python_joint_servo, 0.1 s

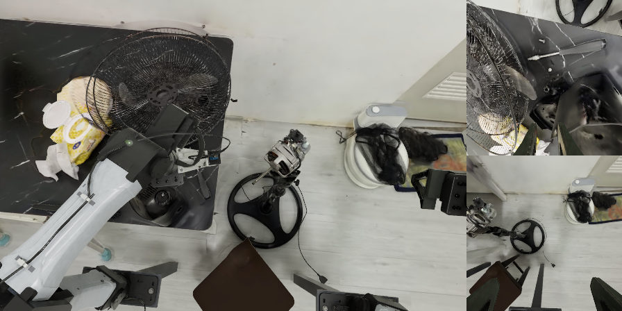R joints -12 77 98 -84 -7 -12, 277 -349 312, 47 3 -88, 3 -100 -2, 92. L joints -28 92 83 -69 -10 52, 305 184 173, 25 6 -97, -95 -19 -25, 23. Camera 134 23 820, 30 3 -95, 9 -100 0
right.servo_j([-0.215, 1.348, 1.706, -1.459, -0.125, -0.209])
right.gripper.move(0.092)
left.servo_j([-0.483, 1.613, 1.444, -1.209, -0.172, 0.911])
left.gripper.move(0.023)

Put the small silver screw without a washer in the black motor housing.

left.servo_j([-0.516, 1.686, 1.496, -1.178, -0.215, 1.120])
